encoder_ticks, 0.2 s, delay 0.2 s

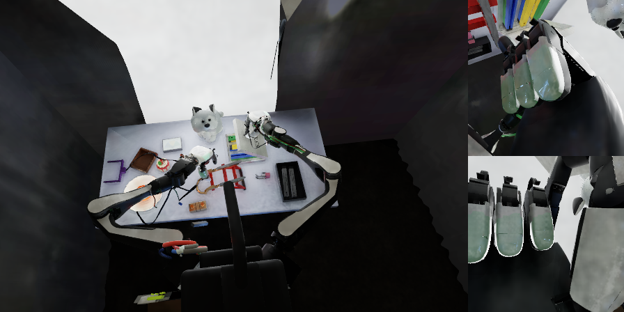R joints -20 -66 79 -61 -11 29, 563 -120 154, -4 78 -62, -100 -5 0, 20, tips 30 89 68, 35 45 74, 15 70 -3, 30 67 -19, 44 66 -31. L joints 15 -49 35 -102 -21 147, 366 69 164, -15 -34 -93, 92 -39 0, 69, tips 4 -123 87, 4 -29 91, 16 -80 19, 36 -79 13, 54 -79 7. Camera -182 -5 1281, 48 -3 -88, -9 -100 -1
1823,1293,2942,1349,1928,2383,20,30,89,68,35,45,74,15,70,-3,30,67,-19,44,66,-31,2217,1488,2448,885,1805,3715,69,4,-123,87,4,-29,91,16,-80,19,36,-79,13,54,-79,7

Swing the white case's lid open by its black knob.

1694,1373,3062,1602,2234,2336,0,30,89,68,35,45,74,15,70,-3,30,67,-19,44,66,-31,2217,1488,2448,885,1805,3715,75,4,-122,87,4,-30,91,16,-80,19,36,-79,13,54,-79,7
